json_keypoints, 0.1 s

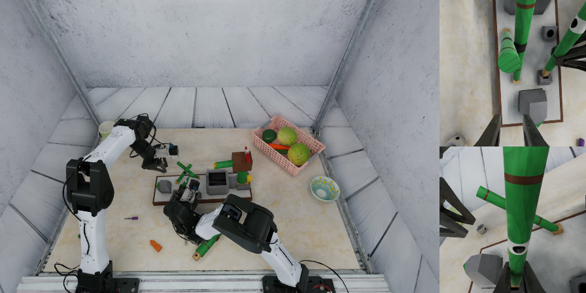R 341 82 81, 96 16 -22, 3 -87 -49, 13. L 414 160 115, -5 -43 -90, -100 1 5, 26. Camera -127 -64 881, 65 0 -76, -1 -100 0
{"right": {"points": [225.3, 63.5, 107.7, 340.3, 96.8, 89.4, 341.3, 68.1, 73.1]}, "left": {"points": [419.9, 212.4, 223.4, 391.0, 160.5, 116.7, 436.7, 160.1, 114.3]}}

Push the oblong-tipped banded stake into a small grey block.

{"right": {"points": [224.9, 58.3, 117.1, 339.2, 88.3, 94.0, 340.0, 70.9, 84.2]}, "left": {"points": [420.0, 212.6, 223.3, 390.9, 160.5, 116.7, 436.7, 160.1, 114.3]}}
